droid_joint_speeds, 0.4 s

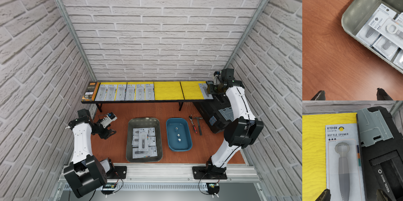R joints -9 104 107 -54 -1 -7, 475 -373 261, 61 -7 -79, -5 -100 5, 60. L joints 27 66 53 -68 35 72, 223 308 161, 37 -45 -81, -76 -65 1, 59. Camera -124 61 886, 63 -1 -78, 0 -100 1

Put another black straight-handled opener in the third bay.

[0.16, -0.39, -0.32, -0.05, 0.09, 0.13, 0.32, 0.00, 0.00, 0.00, 0.00, 0.00, 0.00, 0.32]
